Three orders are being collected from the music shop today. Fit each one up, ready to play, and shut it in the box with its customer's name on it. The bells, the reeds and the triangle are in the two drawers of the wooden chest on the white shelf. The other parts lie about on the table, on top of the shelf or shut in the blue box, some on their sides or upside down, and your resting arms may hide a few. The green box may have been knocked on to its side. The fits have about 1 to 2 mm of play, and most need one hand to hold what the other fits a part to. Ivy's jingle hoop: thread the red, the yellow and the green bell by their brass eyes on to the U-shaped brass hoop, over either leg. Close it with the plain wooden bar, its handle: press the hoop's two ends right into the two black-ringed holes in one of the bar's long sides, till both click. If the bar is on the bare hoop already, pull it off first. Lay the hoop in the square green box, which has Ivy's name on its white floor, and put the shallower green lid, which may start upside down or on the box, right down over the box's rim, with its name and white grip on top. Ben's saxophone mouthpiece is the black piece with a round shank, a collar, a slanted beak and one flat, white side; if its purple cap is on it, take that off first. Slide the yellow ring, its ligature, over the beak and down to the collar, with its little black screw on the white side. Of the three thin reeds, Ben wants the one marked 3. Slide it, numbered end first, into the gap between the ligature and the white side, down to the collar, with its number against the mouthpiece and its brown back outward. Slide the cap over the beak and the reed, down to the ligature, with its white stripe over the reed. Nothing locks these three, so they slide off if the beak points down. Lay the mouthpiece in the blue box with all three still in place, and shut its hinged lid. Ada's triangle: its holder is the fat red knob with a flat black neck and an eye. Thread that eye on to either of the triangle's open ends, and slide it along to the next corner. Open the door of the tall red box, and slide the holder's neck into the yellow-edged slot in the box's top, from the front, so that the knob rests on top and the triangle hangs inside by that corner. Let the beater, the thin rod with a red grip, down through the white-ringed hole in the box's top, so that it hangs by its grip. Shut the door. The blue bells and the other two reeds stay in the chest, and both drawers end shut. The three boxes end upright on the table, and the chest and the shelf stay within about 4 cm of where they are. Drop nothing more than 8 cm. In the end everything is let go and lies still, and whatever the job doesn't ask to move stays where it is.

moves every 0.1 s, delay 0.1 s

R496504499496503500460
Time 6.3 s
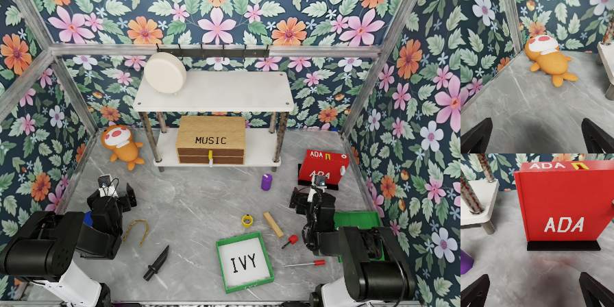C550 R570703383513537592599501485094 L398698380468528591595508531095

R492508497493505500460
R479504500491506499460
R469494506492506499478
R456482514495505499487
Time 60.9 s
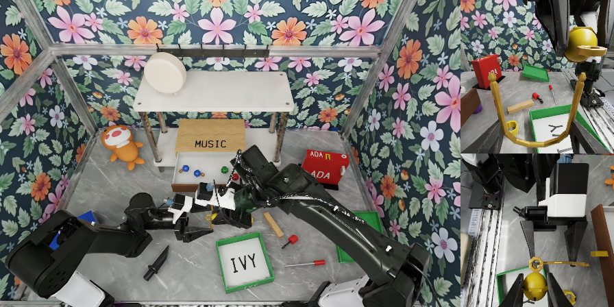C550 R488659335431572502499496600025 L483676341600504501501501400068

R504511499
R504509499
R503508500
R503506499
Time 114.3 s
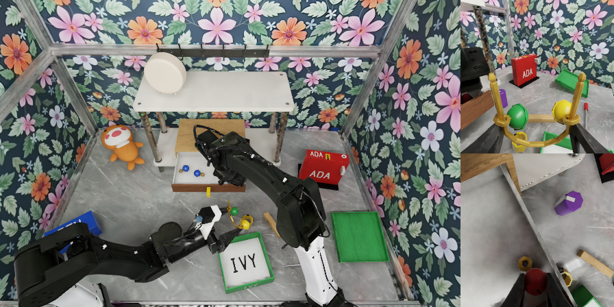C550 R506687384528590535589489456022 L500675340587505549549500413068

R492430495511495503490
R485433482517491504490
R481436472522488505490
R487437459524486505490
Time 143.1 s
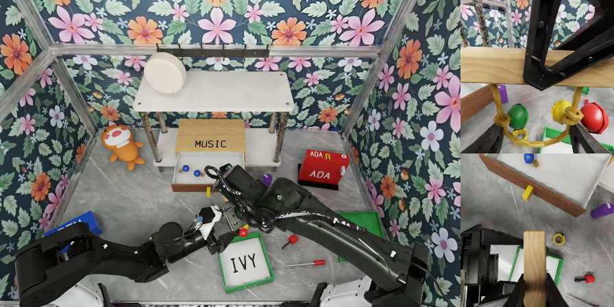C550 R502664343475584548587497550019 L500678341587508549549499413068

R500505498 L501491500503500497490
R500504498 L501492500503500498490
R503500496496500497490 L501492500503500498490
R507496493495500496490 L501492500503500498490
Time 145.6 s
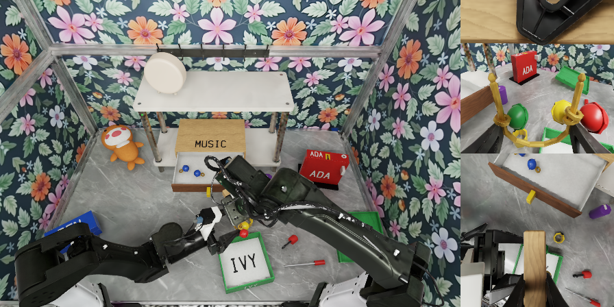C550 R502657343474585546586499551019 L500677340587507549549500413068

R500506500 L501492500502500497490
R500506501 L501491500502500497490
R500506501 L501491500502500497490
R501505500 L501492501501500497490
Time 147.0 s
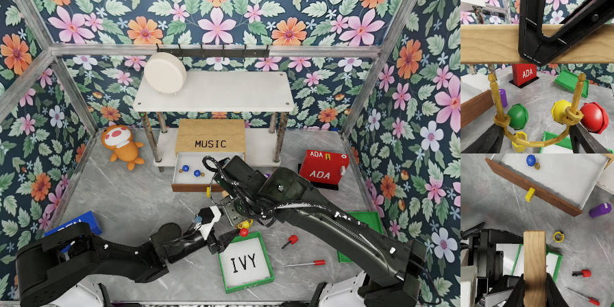C550 R502659343476586546586497550019 L500676340587504549549500413068

R500503500
R501503500
R500504500
R500504500
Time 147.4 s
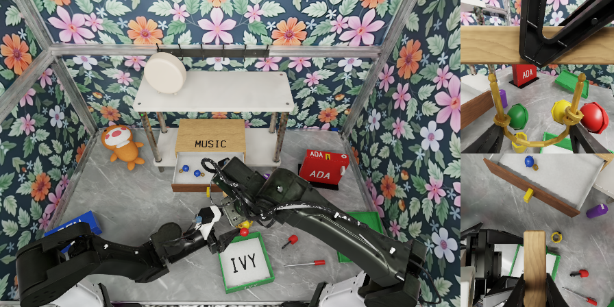C550 R502658343477585547586495550019 L500675340587504549549500413068

R500504500
R500503500
R500502500
hold
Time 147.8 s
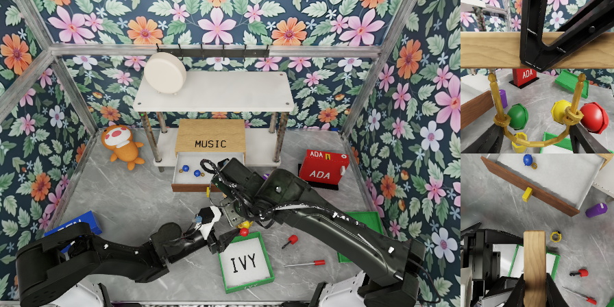C550 R502659343478586547587495550019 L500675340587504549549500413068

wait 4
R500501500500500501490
R500502500
R500502501
R498500501
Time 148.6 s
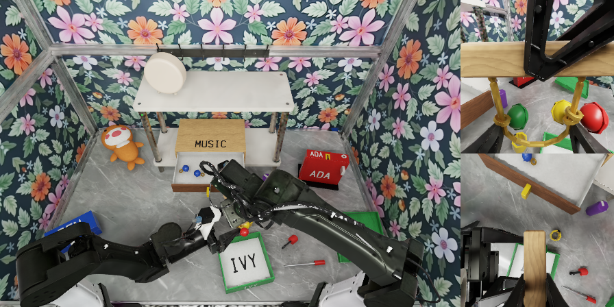C550 R503661343480586546587494550019 L500676340587504549549500413068

R498499501501501503490
R498499501501501503490
R498500502501501503490
R498501502501500503490
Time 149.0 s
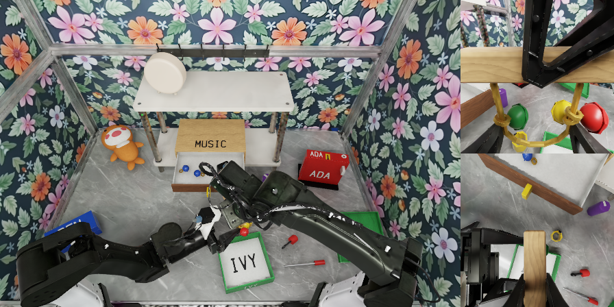C550 R502662343479586546587494549019 L500676340587504549550499413068

R498502501501500504490 L500498500
R498504501501500504490 L500496500
R497503501501500504490 L500494500
R498503500500500503490 L500493500
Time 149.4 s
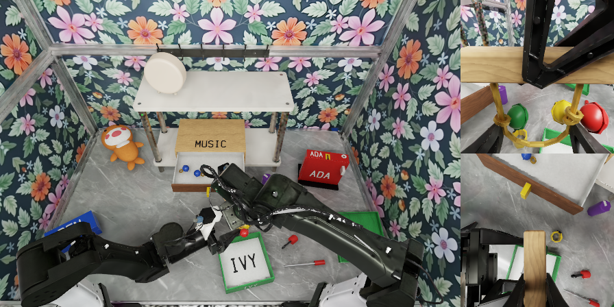C550 R503664343479585547587494549019 L500677340587507549549499413068

R498505499 L500492500502500497490
R499507499498500501490 L500491500502500497490
R499506499 L500491500502500497490
R499505499 L500490500502500497490
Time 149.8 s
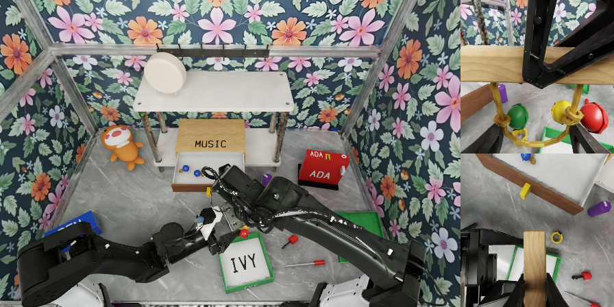C550 R503664343478585548587494549019 L500678340587508549549499413068

R499505499 L500490500502500497490
R498505498 L500490500502500497490
R498505498 L500490500502500497490
R498505498 L500491500502500497490
R499505499 L500491500502500497490
R498505498 L500491500502500497490
R502501496497499499490 L500491500502500497490
R506496494496499497490 L500491500502500497490
R505485495496499497490 L500491500502500497490
R504475496497499498490 L500492500
R502479499498499499490
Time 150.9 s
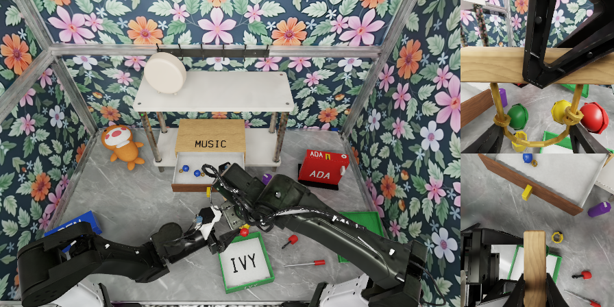C550 R502661343477585547587496549019 L500675340587503549549499413068

R501486501500500500490 L500508500498500504490
R502496501 L500516500497500506490
R502501501 L500518500496500507490
R502504500500500498490 L500518500496500507490
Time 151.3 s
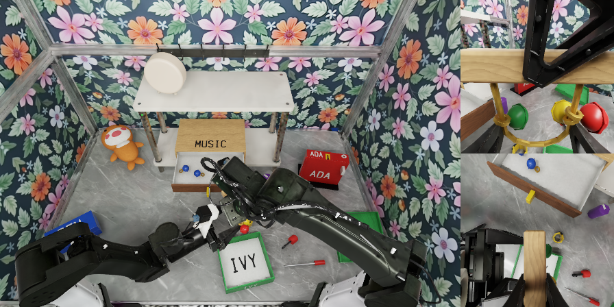C550 R502658342476585547587497550019 L500671341587498550550500413068

R502504500 L500518500496500506490
R502503500 L500517500497500506490
R502500501 L500514500497500505490
R502498501 L500514500497500505490
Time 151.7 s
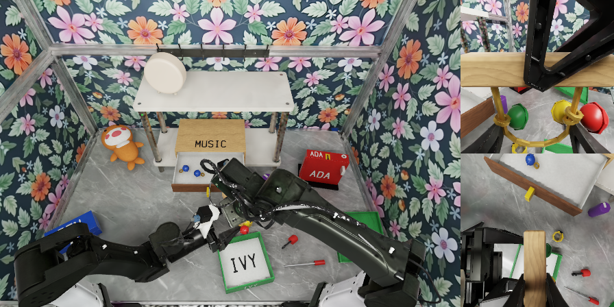C550 R502659342477586546587496550019 L500672340587500549549500413068

R501497501 L500513500498500504490
R501497501 L500511500498500503490
R501497501 L500510500498500503490
R501497501 L500509500
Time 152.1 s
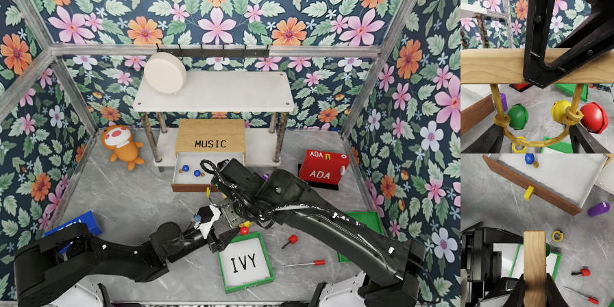C550 R502659342478586546587496550019 L500673340587502549549500413068

R501497501 L500507500
R501497501 L500504500
R501497501 L500503500
R500497501 L500503500
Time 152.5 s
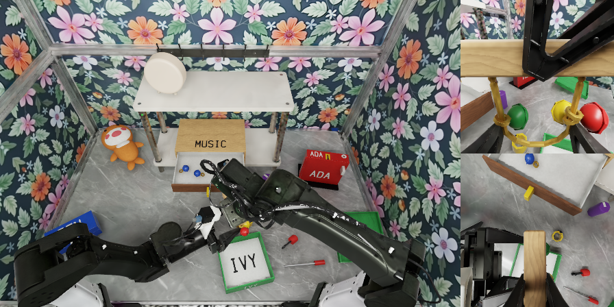C550 R502659342478586546587496550019 L500675340587504549549500413068

R500497501 L500502500
R500497501
R500497500
R499497500
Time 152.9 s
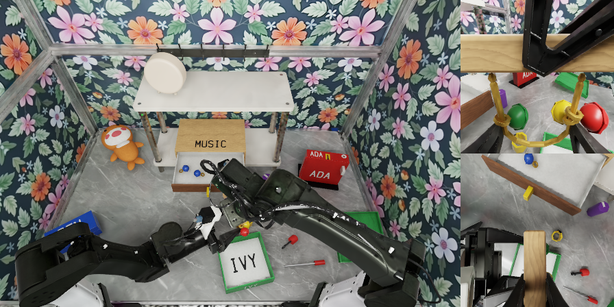C550 R502659342478586546587496550019 L500675340587504549549500413068

hold
hold
hold
hold
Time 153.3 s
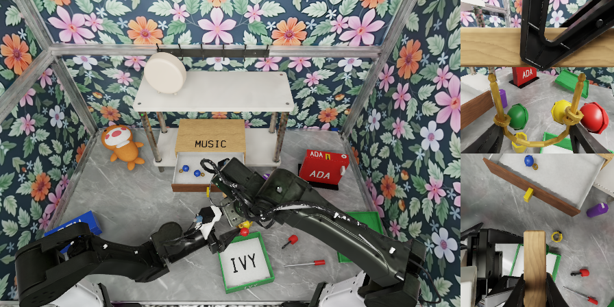C550 R502659342477585547587496550019 L500675340587504549549500413068

hold
R501502501
R502502501500500498490
R501503501
R501503500
R500502501
R500502500
R500502500
hold
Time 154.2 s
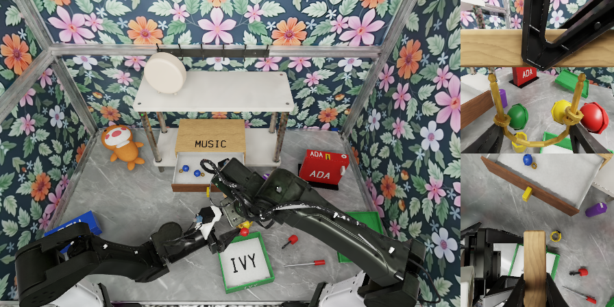C550 R503659343479586547587495550019 L500675340587504549549500413068

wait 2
R499501501499500502490
R498502501498500505490
R498504501499500504490
R499505500499500503490
R499506498
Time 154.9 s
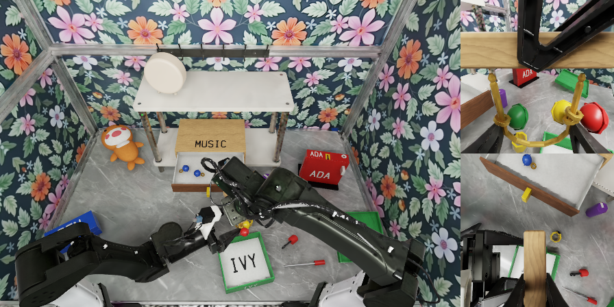C550 R503660343478586547587495549019 L500675340587504549549500413068

R499504498
R498505498500500503490
R498505499500500504490
R498508498500500504490
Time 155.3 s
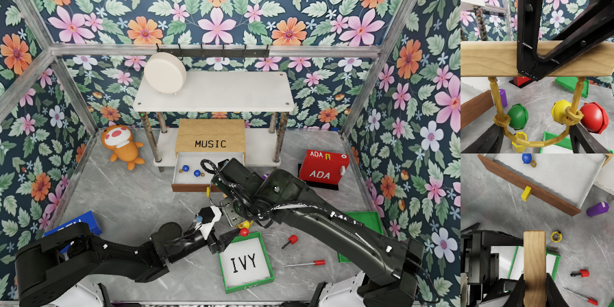C550 R502661343478586547587495549019 L500676340587505549549500413068

R498509498500499503490
R498509498 L500498500
R499511497 L500496500
R500512496498500501490 L501495500
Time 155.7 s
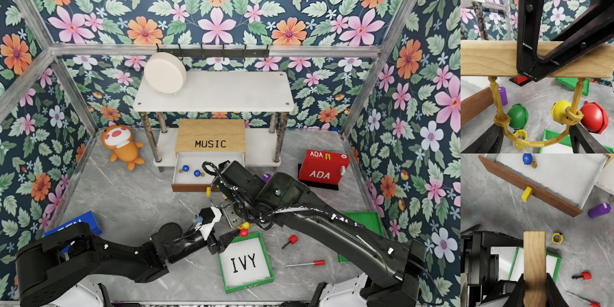C550 R502662344477585548587496549019 L500677340587506549549500413068

R501514495 L501493500
R501512495 L501492501502500497490
R500511495 L500491501502500497490
R500510495497499500490 L501490501502500497490
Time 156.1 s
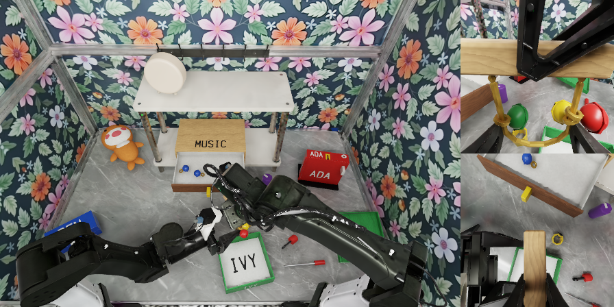C550 R502663344477584548587496549019 L500678340587508549549499413068

R500510495497499500490 L501490500502500497490
R501510496497499500490 L501490500502500497490
R500510495497499500490 L501490500502500497490
R500510495496499499490 L501490501502500497490
R500509496496499498490 L501490501502500496490
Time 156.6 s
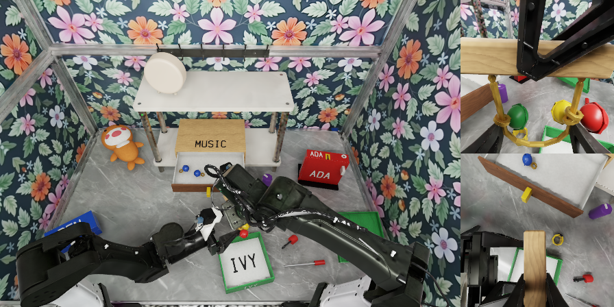C550 R502663344476584549587497549019 L500678340587508549549500413068

R500509496496500498490 L501490500502500497490
R500509496496500498490 L501490500502500497490
R504505494495500496490 L501490500502500497490
R508500492494500495490 L500491501502500497490
R507489493494500495490 L500490501502500497490
R506478495496500497490 L500491501501500497490
R504479498498500499490 L500496501
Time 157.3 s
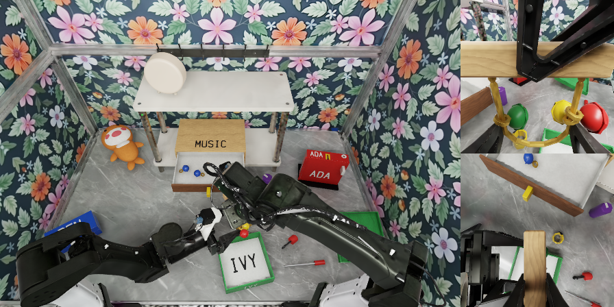C550 R502661343476585547587497550019 L500676340587505549549500413068

R502485500500500500490 L500504500
R502496500 L499511500497500504490
R502501499 L499514500497499505490
R502504498 L499514500497499505490
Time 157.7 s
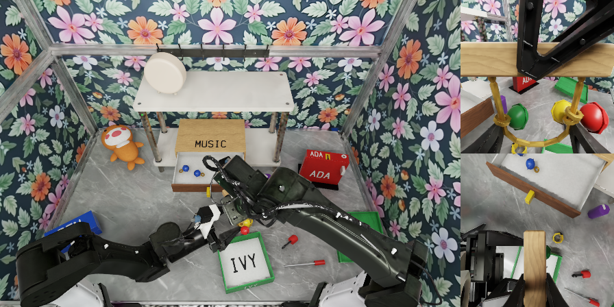C550 R502658343475585547587498550019 L501672340587499549549500413068

R502504498 L499513500497499505490
R502502498 L499511501498499504490
R502498499 L499508500499499503490
R503498499 L499507500
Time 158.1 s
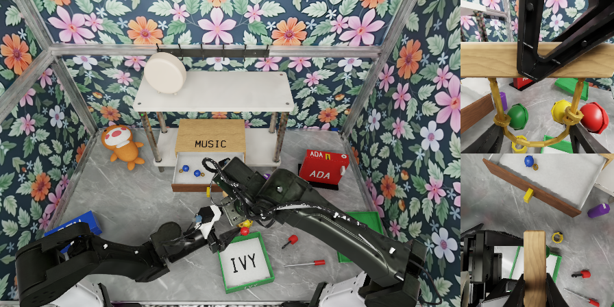C550 R502659343476585546587497550019 L500674340587502549549500413068

R503498499 L499507500
R502496500 L500508499
R502496500 L500508499
R502496500 L500508500
R502496500 L500508499
R502496500 L499508500
R502496500 L499508500
R502496500 L500507500
R502496500 L500507500
R502496501 L500507500
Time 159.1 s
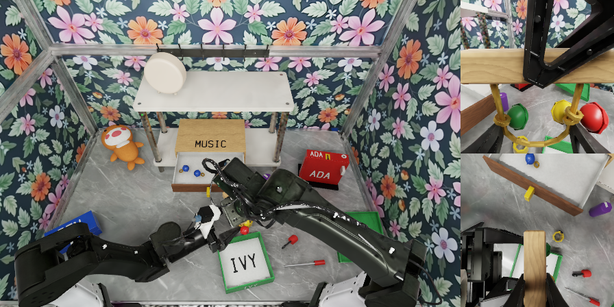C550 R502660343476586545586497550019 L500674341587502550550500413068

R502496501 L499507500
R502496501 L499507500
R501496501 L500507500
R501496501 L500507499
R500497502 L499506500
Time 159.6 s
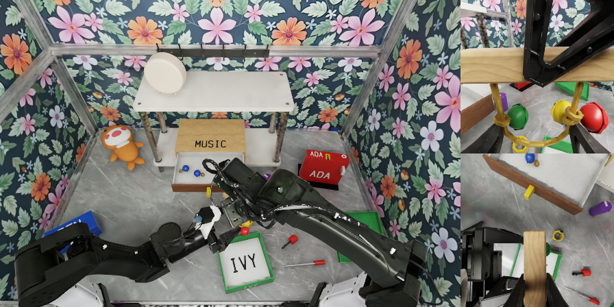C550 R503660342477586545587497550019 L500674340587503549549501413068

R498498502
R495500502 L501497500
R495501502 L501496500
R495501502 L501496500
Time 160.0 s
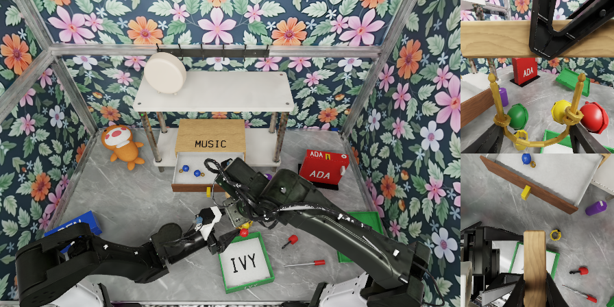C550 R504659342478586547587496549019 L500676340587505550550501413068

R495501502 L501496500
R495501501 L501496500
R495501501 L501496500
R496502500 L501496500
R497502500 L501496500
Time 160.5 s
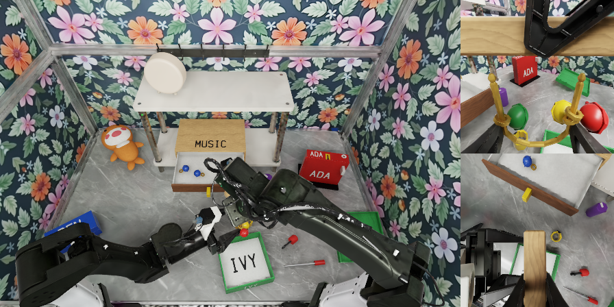C550 R503658343477585547587497549019 L500676340587505550550501413068

R498502500 L501496500
L501496500
L501496500
L501496500
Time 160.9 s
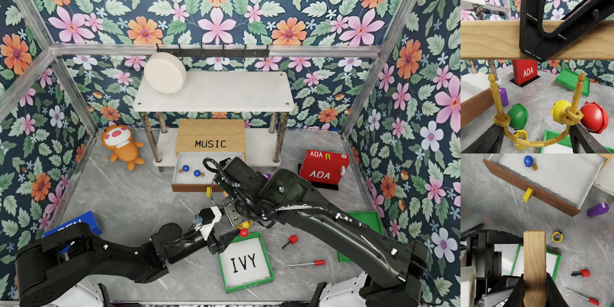C550 R503659343476585547587497549019 L500676340587505550550501413068

L501496500
R501502500 L501496501
R501504500501500499490 L501496501
R501505500 L500497500
R503508499
R505510499
